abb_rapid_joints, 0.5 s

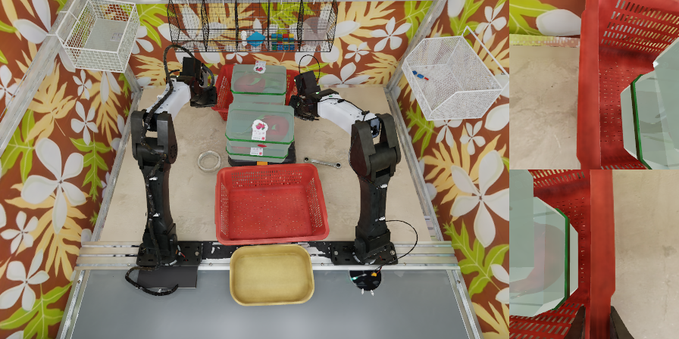R joints 21 121 95 -28 4 35, 515 -123 100, 58 14 -81, -17 -94 -28, 18. L joints -7 130 112 -38 13 -7, 565 197 102, 50 -29 -81, -14 -96 26, 16. Camera -185 27 887, 49 1 -87, 0 -100 -1
T_ROB_R: MoveAbsJ [20.7,120.9,95.5,-28.2,4.3,34.5], vmax, fine, tool0;
T_ROB_R: g_MoveTo 18.2;
T_ROB_L: MoveAbsJ [-6.9,130.2,111.8,-37.9,13.5,-7.1], vmax, fine, tool0;
T_ROB_L: g_MoveTo 16.4;

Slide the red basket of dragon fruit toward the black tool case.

T_ROB_R: MoveAbsJ [19.7,119.3,94.8,-30.1,1.5,27.9], vmax, fine, tool0;
T_ROB_R: g_MoveTo 13.7;
T_ROB_L: MoveAbsJ [-7.9,122.5,100.7,-34.0,10.5,-10.6], vmax, fine, tool0;
T_ROB_L: g_MoveTo 11.4;
